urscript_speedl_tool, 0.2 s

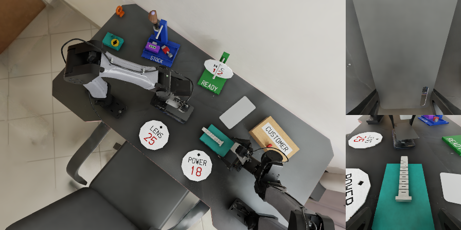R 229 912 38, -68 44 59, 65 -2 76, 92. L -36 915 247, 0 100 1, -51 1 -86, 69. Camera 952, 0 98 19, 100 0 0

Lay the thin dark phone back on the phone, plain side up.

speedl(in_tool([0.000, 0.000, 0.000, 0.00, 0.00, 0.00]), a=5) # right
rq_move(0) # right
speedl(in_tool([0.001, 0.009, 0.014, -0.03, 0.00, 0.01]), a=5) # left
rq_move(109) # left
